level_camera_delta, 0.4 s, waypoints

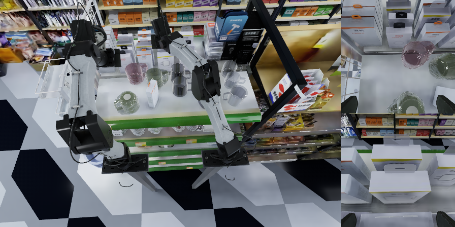R -38 657 790, -4 60 80, 100 -1 6, 92. L -269 549 545, -1 77 64, 100 -2 3, 91. Camera 827, -1 88 47, 100 1 0

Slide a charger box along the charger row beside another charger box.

R591431469497497501501 L493503506499498502501
